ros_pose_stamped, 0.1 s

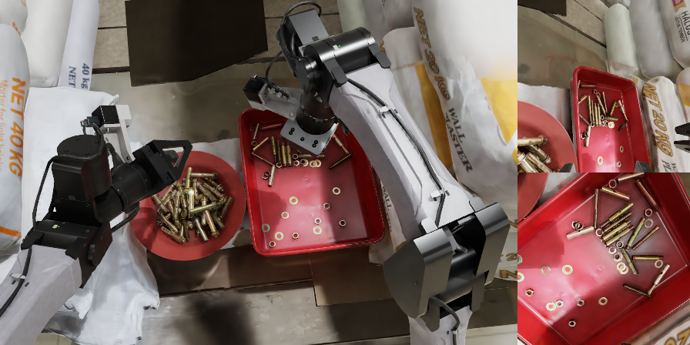R 423 -127 283, 17 4 -98, 81 -58 11, 22. L 415 85 293, 67 -60 -43, -11 -65 75, 40. Camera 52 -21 934, 44 -3 -90, -10 -99 -2
right_pose: {position: {x: 0.4233, y: -0.1267, z: 0.2826}, orientation: {x: 0.884, y: 0.460, z: 0.084, w: 0.020}}
right_gripper: {position: 0.0219}
left_pose: {position: {x: 0.4154, y: 0.0846, z: 0.2926}, orientation: {x: 0.839, y: 0.104, z: 0.352, w: 0.402}}
left_gripper: {position: 0.0401}

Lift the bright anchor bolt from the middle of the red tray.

right_pose: {position: {x: 0.4464, y: -0.1388, z: 0.2532}, orientation: {x: 0.841, y: 0.537, z: 0.074, w: 0.012}}
right_gripper: {position: 0.0209}
left_pose: {position: {x: 0.4086, y: 0.0744, z: 0.2940}, orientation: {x: 0.783, y: 0.079, z: 0.376, w: 0.489}}
left_gripper: {position: 0.0397}
